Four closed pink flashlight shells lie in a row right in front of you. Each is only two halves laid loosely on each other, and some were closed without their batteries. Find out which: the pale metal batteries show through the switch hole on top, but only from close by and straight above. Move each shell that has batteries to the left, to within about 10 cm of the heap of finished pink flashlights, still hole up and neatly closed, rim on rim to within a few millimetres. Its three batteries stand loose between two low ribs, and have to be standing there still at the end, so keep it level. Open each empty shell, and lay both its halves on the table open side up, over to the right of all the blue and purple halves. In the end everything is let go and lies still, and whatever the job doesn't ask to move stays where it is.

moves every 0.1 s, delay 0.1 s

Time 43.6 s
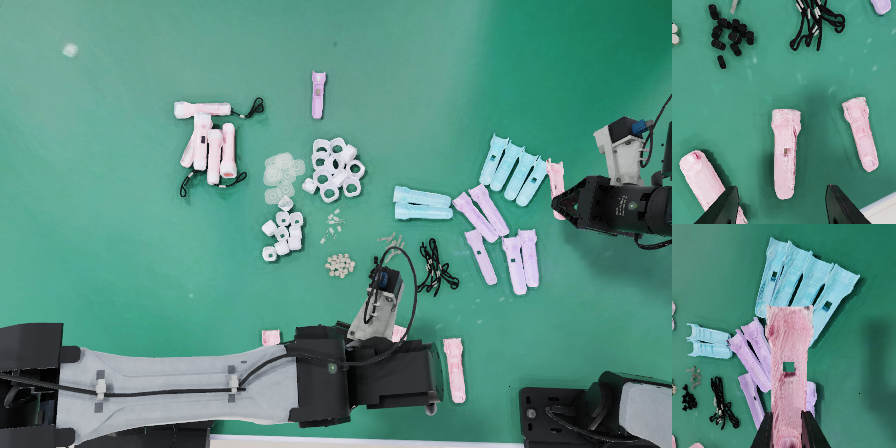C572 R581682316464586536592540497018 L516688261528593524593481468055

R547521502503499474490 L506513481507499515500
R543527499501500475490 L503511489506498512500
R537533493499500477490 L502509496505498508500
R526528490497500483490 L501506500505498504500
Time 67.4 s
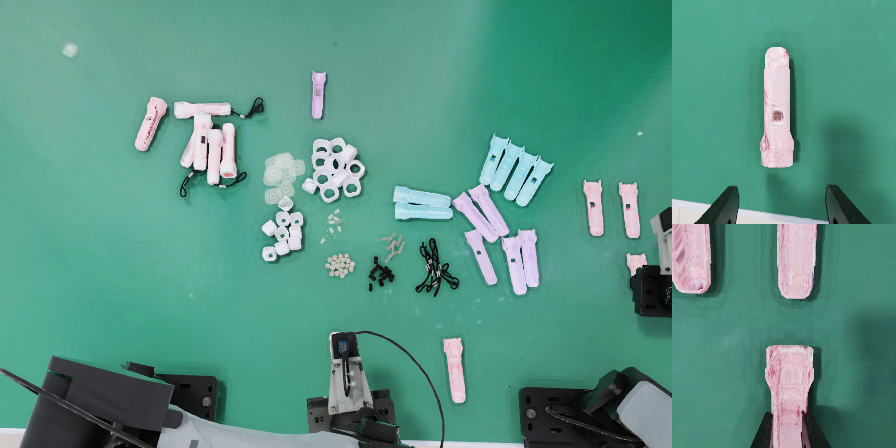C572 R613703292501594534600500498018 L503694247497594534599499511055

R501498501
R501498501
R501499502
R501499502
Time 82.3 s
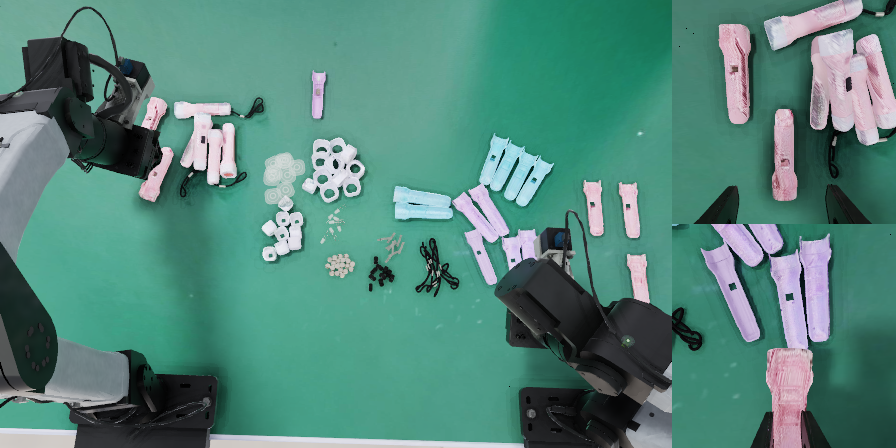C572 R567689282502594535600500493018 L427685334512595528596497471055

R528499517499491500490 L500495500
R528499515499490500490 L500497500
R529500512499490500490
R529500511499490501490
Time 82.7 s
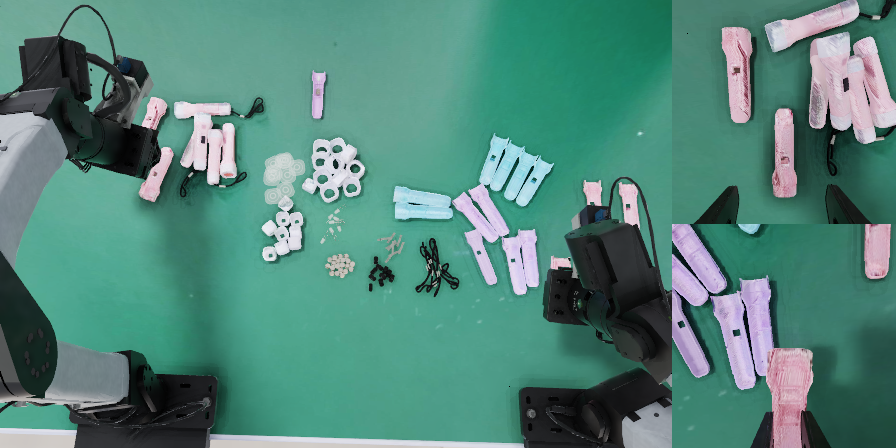C572 R580688289504593535600499491018 L427684334512595529596497471055

R529501509500490501490
R529502508500490502490
R526508506500490502490
R521513506500490502490
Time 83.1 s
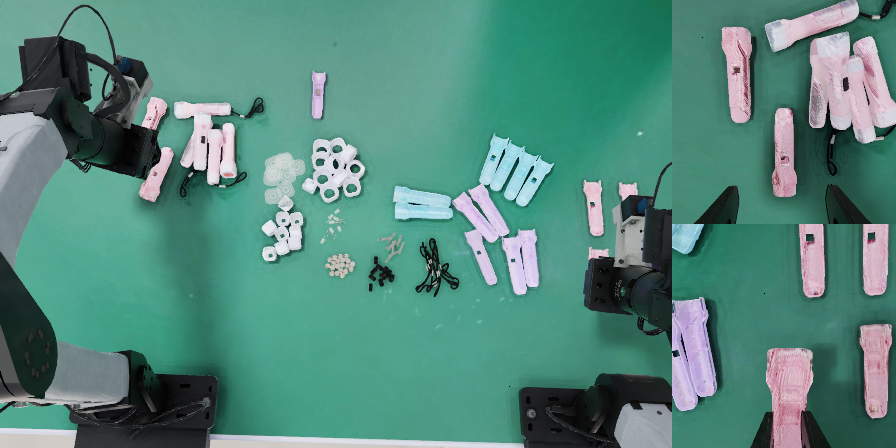C572 R594689292506594535599498489018 L427684334512595529596497471055

R510511504500490502490
R503513503500491502490
R500513503501493502490
R500514502501495502490
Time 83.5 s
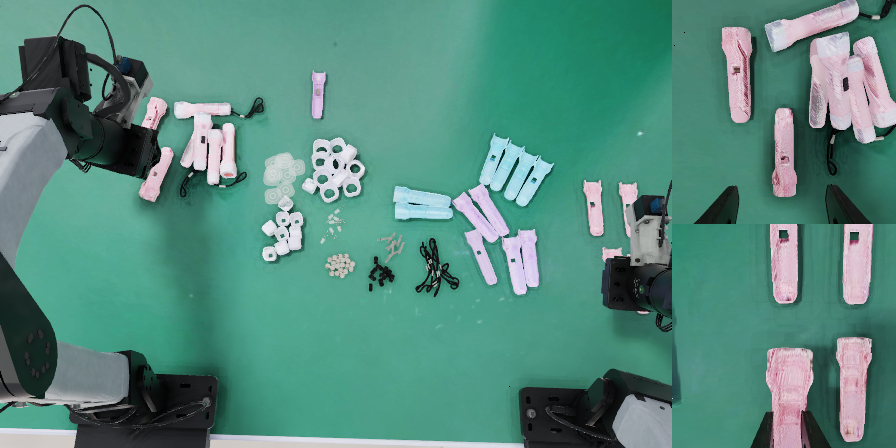C572 R600694293505594534600497494018 L427684334512595529596497471055

R498509501501497503490
R497507502501497503490
R496507502501498503490
R496507502501498502490
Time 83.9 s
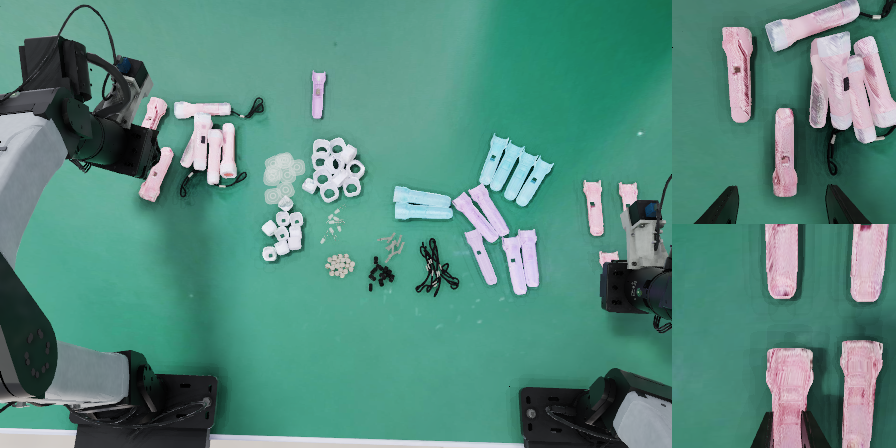C572 R601698293503594533600498496018 L427684334512595529596497471055

R495508501
R496505502
R496505502
R496506502
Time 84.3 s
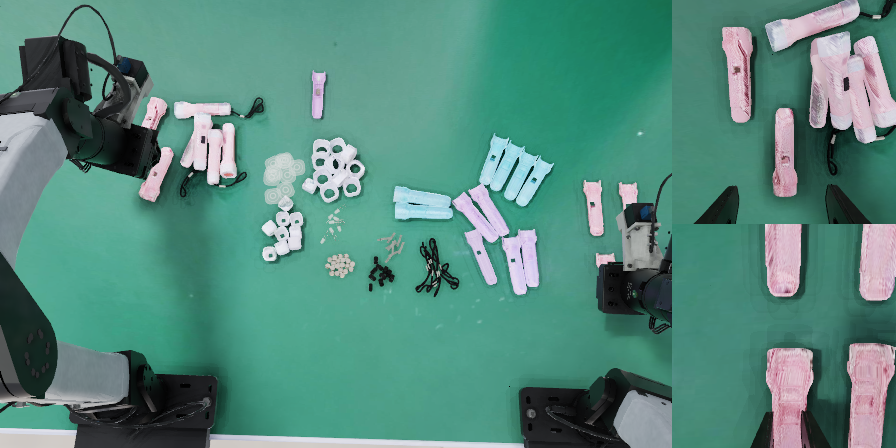C572 R601701293503594533600498497018 L427684334512595529596497471055

R496505501
R496502501
R496500502
R496500502
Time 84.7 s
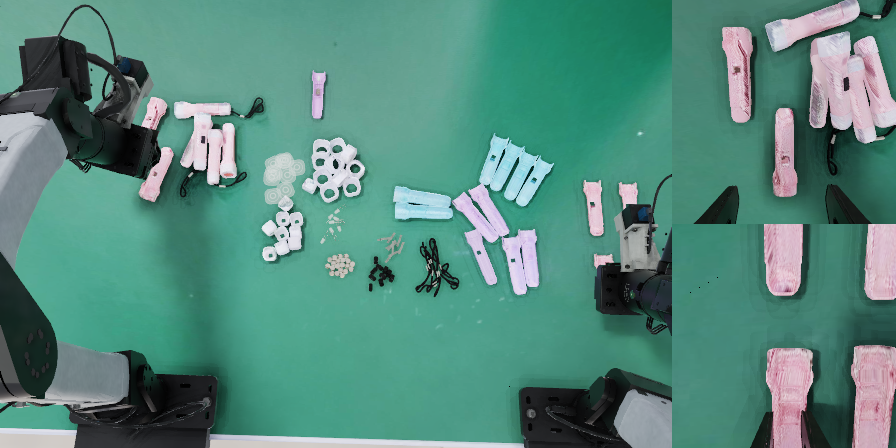C572 R601702293503594533600498497018 L427684334512595529596497471055

R496500502
R496500502
R496500502
R496500501
R496499501
R496500501
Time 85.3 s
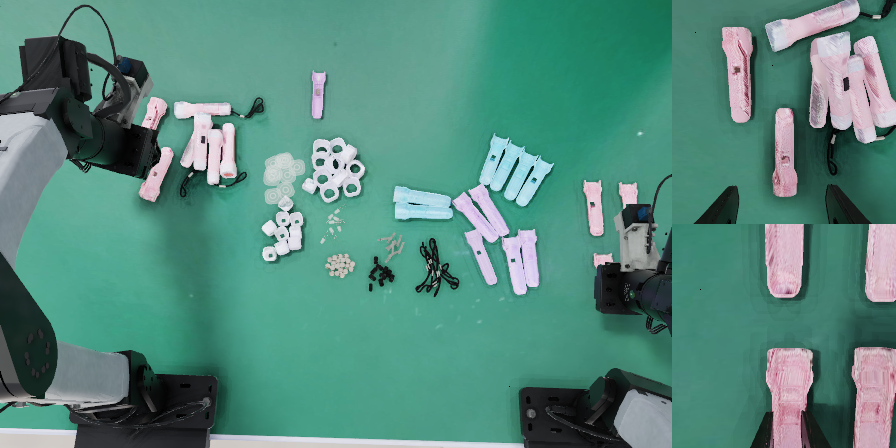C572 R600702293503594533600498497018 L427684334512595529596497471055

R497500501
hold
hold
R499499500501500501539
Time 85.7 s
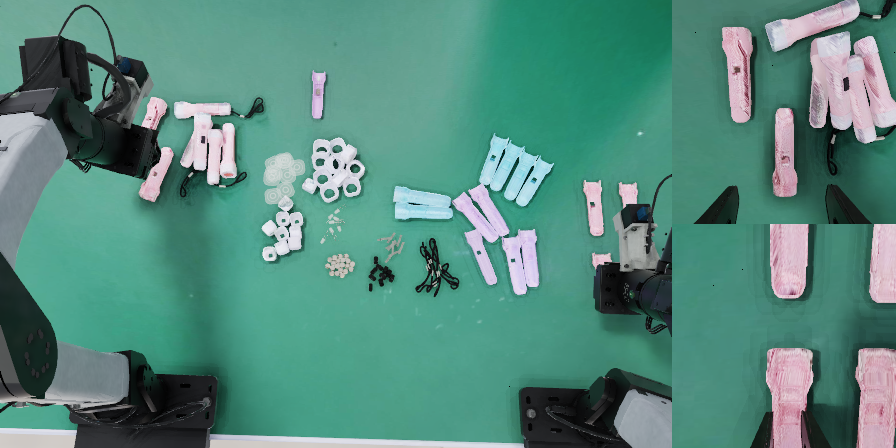C572 R600702293502594534600499497018 L427684334512595529596497471055

R500499500500500500539
R501499500500500500523
hold
hold
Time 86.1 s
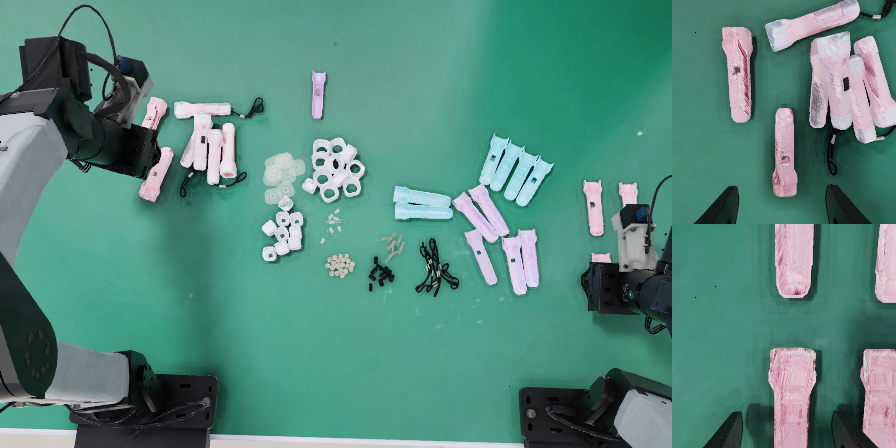C572 R599702293501594534600500498056 L427684334512595529596497471055

hold
R501491501
R501482501
R502468505
R504457511505500498500
R505456512506500498500
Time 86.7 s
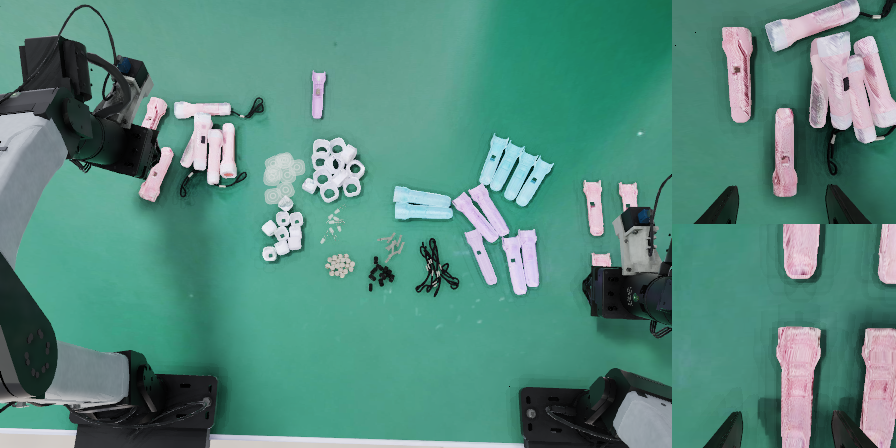C572 R599698290499595530600501498056 L427684334512595529596497471055

R504458511505500498500
R504466510504500498500
R503472509504501498500
R503481507503501499500
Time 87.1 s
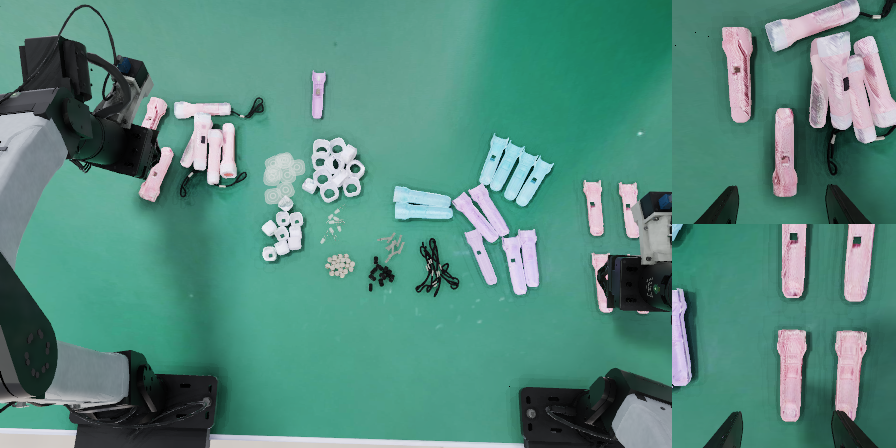C572 R599687292500595532600501498056 L427684334512595529596497471055

R503487506
R503490506
R502491505
R502491505
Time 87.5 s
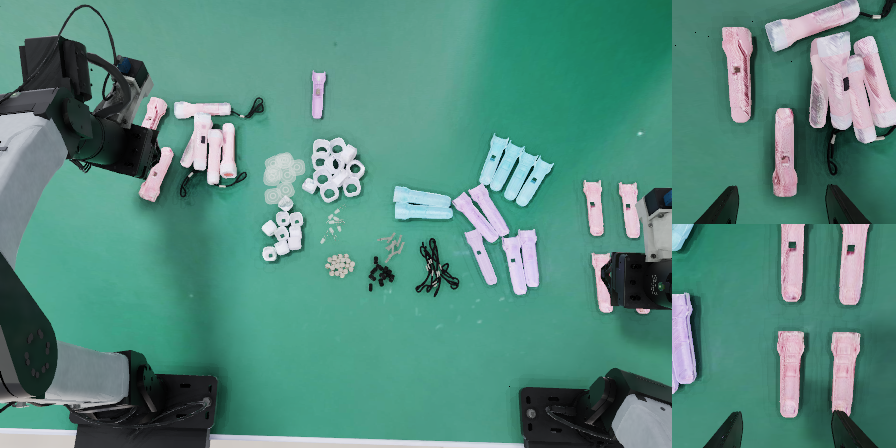C572 R599686292500595532600500498056 L427684334512595529596497471055

R502491505
R502493504
R502496502
R501498501
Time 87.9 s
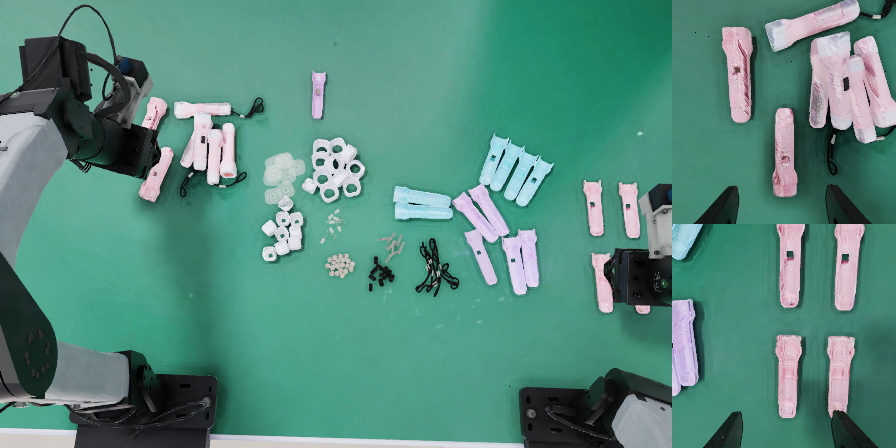C572 R599684293501594534600500498056 L427684334512595529596497471055

hold
hold
hold
hold
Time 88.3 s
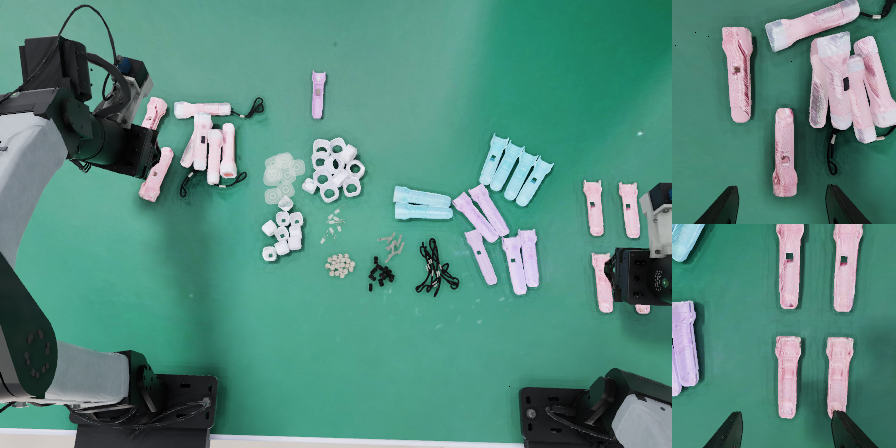C572 R600683293501594534600500498056 L427684334512595529596497471055

hold
hold
hold
hold
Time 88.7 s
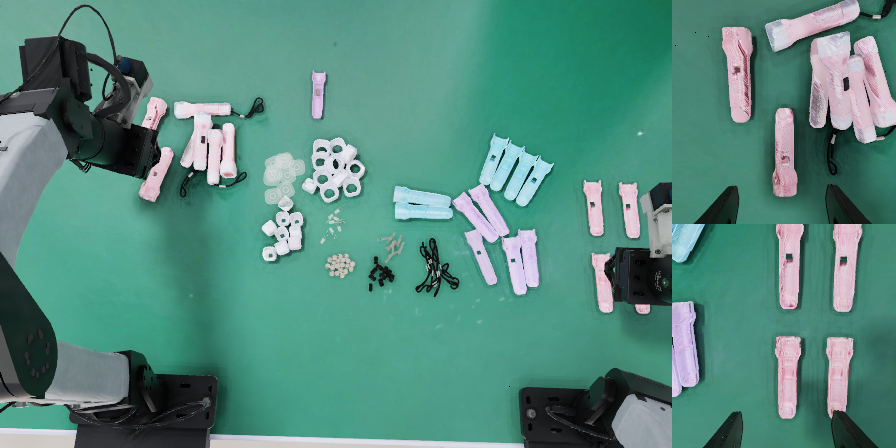C572 R600683293501594534600500498056 L427684334512595529596497471055

hold
hold
hold
hold
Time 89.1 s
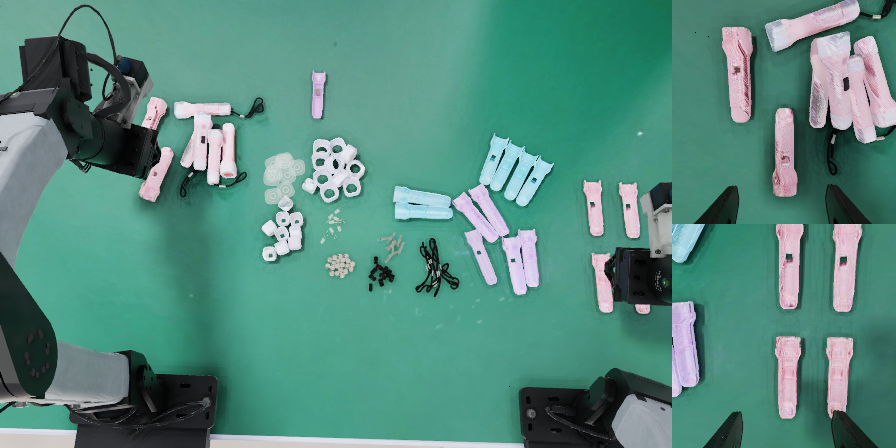C572 R600683293501594534600500498056 L427684334512595529596497471055

done
